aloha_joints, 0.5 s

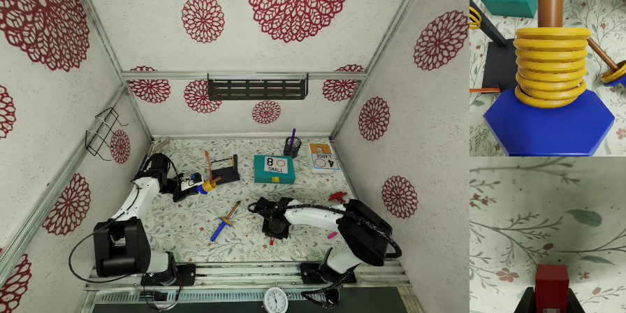R joints 51 92 47 -47 -2 68, 148 -113 23, -1 0 -100, -28 -96 0, 25. L joints 5 81 57 -51 41 80, 290 218 159, 26 -63 -73, -96 -20 -18, 19. Camera -127 54 885, 64 -1 -77, -1 -100 0
[0.083, 1.414, 1.000, -0.883, 0.718, 1.403, 0.20, 0.890, 1.603, 0.819, -0.828, -0.029, 1.191, 0.26]

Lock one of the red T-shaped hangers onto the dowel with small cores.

[-0.249, 1.211, 0.793, -0.590, 0.505, 0.994, 0.00, 0.831, 1.470, 0.930, -1.009, -0.078, 1.138, 0.11]
